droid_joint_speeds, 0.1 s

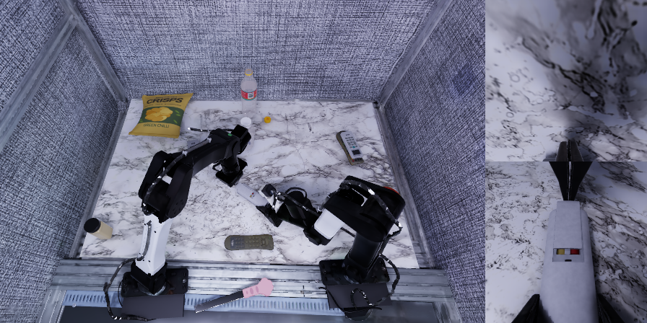R joints 44 104 14 60 -5 -2, 241 -49 14, 55 66 -51, 77 -64 -1, 44. L joints -35 127 95 -59 7 -84, 326 48 23, -8 -9 -99, 76 -65 0, 0. Camera -100 20 882, 51 0 -86, -5 -100 -3

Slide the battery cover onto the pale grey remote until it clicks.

[0.00, 0.00, 0.00, 0.00, 0.00, 0.00, 0.78, -0.09, -0.01, 0.00, 0.01, -0.01, -0.09, 1.00]
